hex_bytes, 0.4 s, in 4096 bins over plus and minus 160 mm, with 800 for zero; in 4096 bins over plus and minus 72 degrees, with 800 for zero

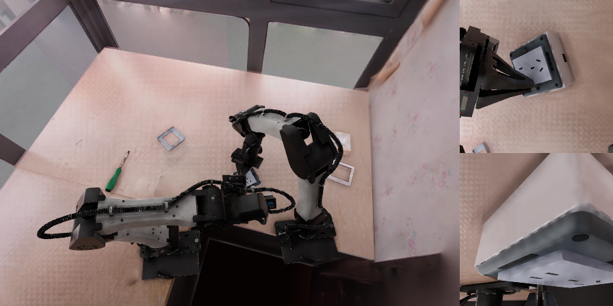R 22 805 341, -26 81 -52, 89 0 -45, 5. L 14 704 245, 23 78 58, 4 59 -81, 94. Camera 865, -2 88 48, 100 2 0

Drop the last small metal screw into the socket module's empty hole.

7F47FA7F28078057FAFFF800800800800800800000
